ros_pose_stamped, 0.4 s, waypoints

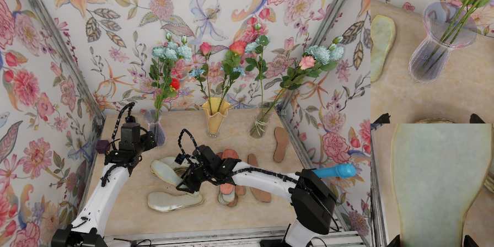R 239 95 133, 3 75 -66, 87 -34 -36, 55. L 400 243 237, 79 -8 -61, 11 -96 27, 72. Camera -80 79 883, 65 -2 -76, -5 -100 -2
right_pose: {position: {x: 0.2390, y: 0.0953, z: 0.1331}, orientation: {x: -0.791, y: -0.454, z: -0.217, w: 0.349}}
right_gripper: {position: 0.0553}
left_pose: {position: {x: 0.3997, y: 0.2428, z: 0.2374}, orientation: {x: 0.890, y: 0.112, z: 0.430, w: 0.099}}
left_gripper: {position: 0.0725}

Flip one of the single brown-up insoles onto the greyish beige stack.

right_pose: {position: {x: 0.2070, y: 0.0961, z: 0.0638}, orientation: {x: -0.692, y: -0.691, z: -0.145, w: 0.151}}
right_gripper: {position: 0.0405}
left_pose: {position: {x: 0.4834, y: 0.3290, z: 0.1908}, orientation: {x: 0.968, y: -0.001, z: 0.249, w: -0.034}}
left_gripper: {position: 0.0720}
